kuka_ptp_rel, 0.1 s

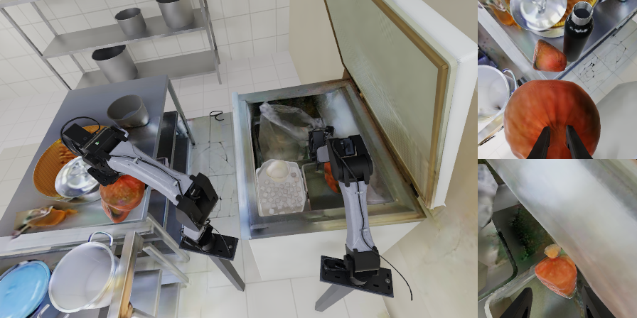R joints 19 139 81 9 35 17, 538 -168 305, 69 -38 -62, -31 -93 22, 51. L joints 77 69 92 -78 6 9, 71 507 665, 20 52 -83, 92 -39 -2, 18. Camera -220 -49 1243, 55 25 -80, 24 -96 -14

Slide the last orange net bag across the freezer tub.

R: PTP_REL {A1 -0.12, A2 1.67, A3 0.88, A4 0.89, A5 0.12, A6 -0.22}
R: GRIP(50.5)
L: PTP_REL {A1 2.26, A2 0.43, A3 0.03, A4 0.23, A5 0.30, A6 0.80}
L: GRIP(0.0)
